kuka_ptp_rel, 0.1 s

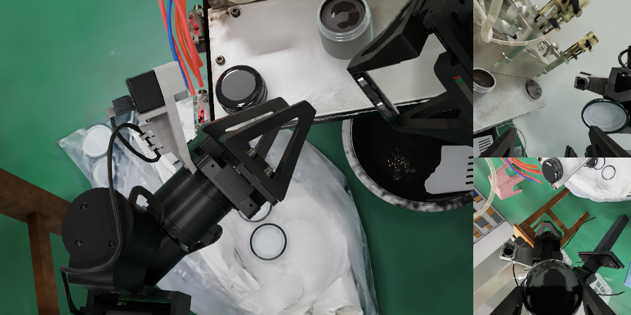R joints 13 62 59 -55 -44 75, 215 -56 543, 21 77 -60, -67 -34 -66, 59. L joints -19 70 10 60 43 -53, 247 27 493, 47 -88 -1, -53 -29 80, 75. Camera 18 -5 1013, 36 15 -92, -24 -94 -25

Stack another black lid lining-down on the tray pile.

R: PTP_REL {A1 2.27, A2 0.29, A3 0.02, A4 0.79, A5 2.69, A6 -0.40}
R: GRIP(52.4)
L: PTP_REL {A1 1.87, A2 1.25, A3 0.09, A4 -2.63, A5 1.66, A6 3.69}
L: GRIP(75.7)
